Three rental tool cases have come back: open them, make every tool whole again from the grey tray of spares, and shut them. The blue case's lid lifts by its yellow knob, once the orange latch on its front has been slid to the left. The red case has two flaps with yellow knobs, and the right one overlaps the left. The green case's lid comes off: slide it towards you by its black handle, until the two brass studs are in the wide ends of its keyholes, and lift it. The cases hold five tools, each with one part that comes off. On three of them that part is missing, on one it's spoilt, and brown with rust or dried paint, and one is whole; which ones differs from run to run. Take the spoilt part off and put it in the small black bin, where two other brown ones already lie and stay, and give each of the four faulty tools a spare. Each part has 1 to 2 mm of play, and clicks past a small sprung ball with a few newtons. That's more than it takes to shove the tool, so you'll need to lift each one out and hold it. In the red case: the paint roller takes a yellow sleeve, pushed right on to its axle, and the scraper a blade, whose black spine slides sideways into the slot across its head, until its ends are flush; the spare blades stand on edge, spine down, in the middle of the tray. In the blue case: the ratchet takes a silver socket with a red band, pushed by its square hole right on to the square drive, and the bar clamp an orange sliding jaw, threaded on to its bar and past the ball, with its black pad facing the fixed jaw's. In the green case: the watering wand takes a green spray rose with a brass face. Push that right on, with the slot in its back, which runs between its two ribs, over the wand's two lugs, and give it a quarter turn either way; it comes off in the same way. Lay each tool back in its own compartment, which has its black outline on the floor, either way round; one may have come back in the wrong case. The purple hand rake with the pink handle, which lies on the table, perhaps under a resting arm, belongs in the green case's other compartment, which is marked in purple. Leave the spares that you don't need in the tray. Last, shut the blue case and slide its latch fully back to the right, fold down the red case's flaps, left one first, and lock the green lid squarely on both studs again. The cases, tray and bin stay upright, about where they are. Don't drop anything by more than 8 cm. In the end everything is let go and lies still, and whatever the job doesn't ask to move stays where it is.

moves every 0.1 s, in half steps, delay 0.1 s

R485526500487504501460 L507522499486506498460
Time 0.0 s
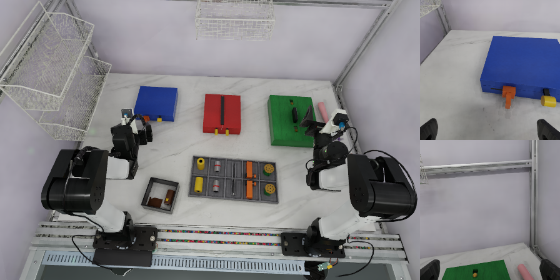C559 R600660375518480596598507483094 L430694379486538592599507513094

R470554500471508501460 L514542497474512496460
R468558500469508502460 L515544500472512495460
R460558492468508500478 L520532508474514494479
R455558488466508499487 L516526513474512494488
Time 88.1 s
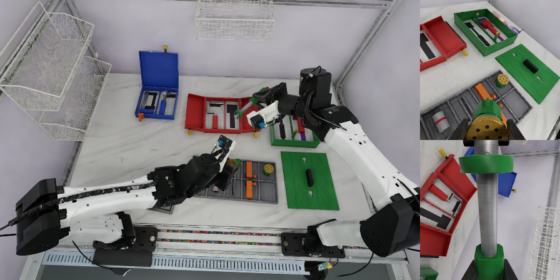C559 R537644370435547560466412533022 L520668327568546557572477434035

L493352523533490436490
L486352522537490433490
L474350526539486427490
L467344527540484424490
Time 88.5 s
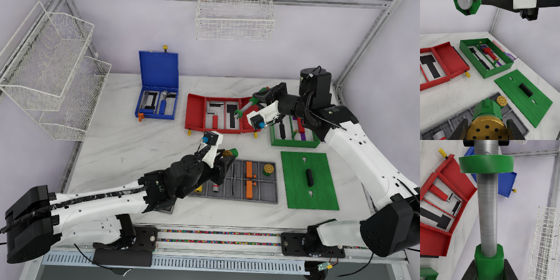C559 R537644370435547560466412533022 L517661331571527566571469436035

L480352518536490435490
L477354514536492435490
L473360513536492435490
L477380508531494446490
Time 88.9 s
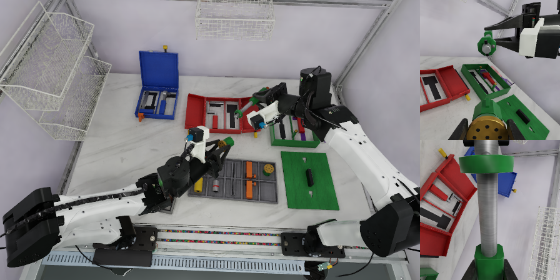C559 R537644370435547560466412533022 L514654335569508572569462438035

L482396512527494451490
L488402514525494454490
L489412511523496460490
L497420507520498467490
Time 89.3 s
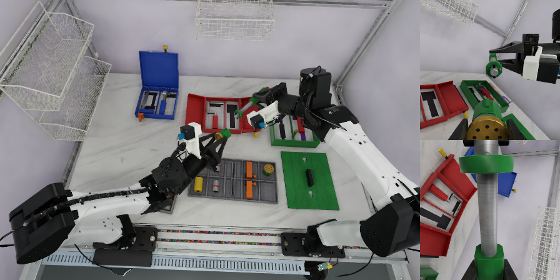C559 R537644370435547560466412533022 L511650340565492576566457439035

L501422503519500471490
L506424502517502475490
L509428504516502478490
L512424503516502478490
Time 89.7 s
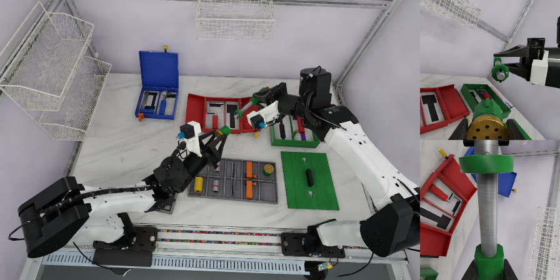C559 R537644370435547560466412533022 L511651342563490577567456440035

L514422504516502478490
L516418504518502477490
L510414502519502475490
L508412497519504475490
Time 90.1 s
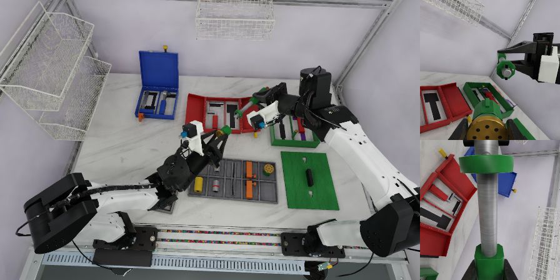C559 R537644370435547560466412533022 L512653344562492578568456441035

L505408493519504475490
L506408492519504475490
L508408490519504475490
L508408492519504475490
